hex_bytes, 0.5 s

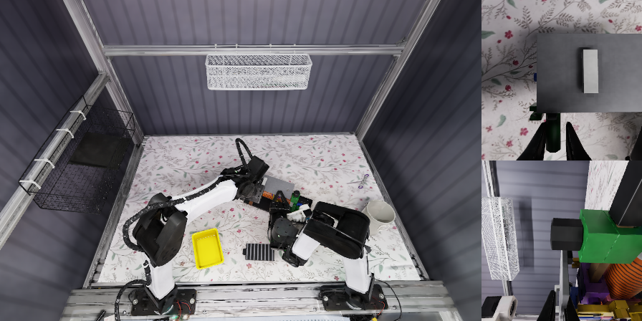R 146 756 450, 13 1 99, 5 100 -2, 11. L 43 759 465, 20 88 44, 92 -1 -40, 21. Camera 872, 0 78 63, 100 0 0

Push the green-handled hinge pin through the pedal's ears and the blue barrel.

800800800800800800E5F8378107E97FE8447F9AAA
